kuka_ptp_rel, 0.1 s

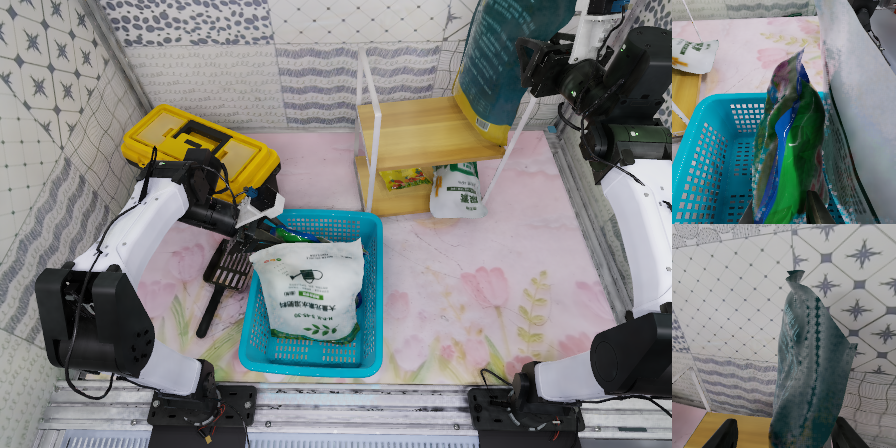R joints -4 82 89 -8 -21 4, 460 -274 461, 96 29 -4, 29 -95 -8, 59. L joints -5 86 71 -73 59 90, 250 143 215, -6 -86 -50, -100 7 0, 27. Camera -127 25 842, 55 3 -84, 2 -100 -3

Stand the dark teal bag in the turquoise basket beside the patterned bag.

R: PTP_REL {A1 0.18, A2 0.47, A3 0.42, A4 0.06, A5 0.16, A6 0.00}
R: GRIP(59.9)
L: GRIP(21.8)
